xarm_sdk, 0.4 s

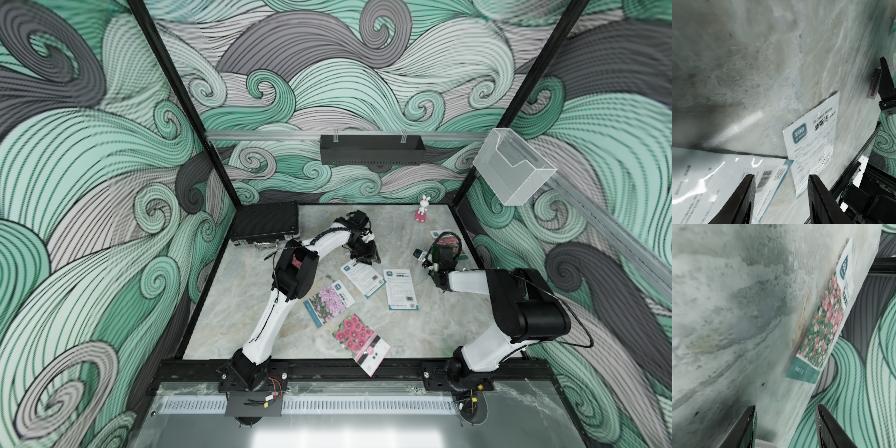R 373 -386 34, 58 -52 -63, 50 -38 78, 38. L 372 -95 53, -18 -63 -75, -17 -74 66, 37. Camera -54 60 795, 64 0 -77, 0 -100 0
right.set_servo_cartesian([373.1, -386.1, 34.1, 128.9, 2.0, 50.0])
right.set_gripper_position(358)
left.set_servo_cartesian([372.4, -94.5, 52.8, 139.0, 1.6, -14.3])
left.set_gripper_position(347)

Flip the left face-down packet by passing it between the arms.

right.set_servo_cartesian([329.1, -316.3, 73.5, 131.0, 0.6, 48.7])
left.set_servo_cartesian([372.2, -94.4, 52.7, 139.0, 1.6, -14.3])
left.set_gripper_position(359)
